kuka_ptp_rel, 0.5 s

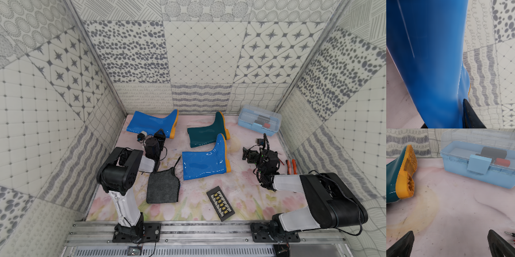R joints 5 89 21 44 6 2, 386 -289 83, 91 -3 -41, -3 -100 1, 92. L joints -10 112 39 64 -8 -71, 483 253 118, 99 -2 -15, 14 -34 93, 28. Camera -43 64 801, 63 -1 -77, 0 -100 1

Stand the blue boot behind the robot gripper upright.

L: PTP_REL {A1 11.78, A2 0.66, A3 -4.30, A4 6.96, A5 8.55, A6 20.25}
L: GRIP(0.0)
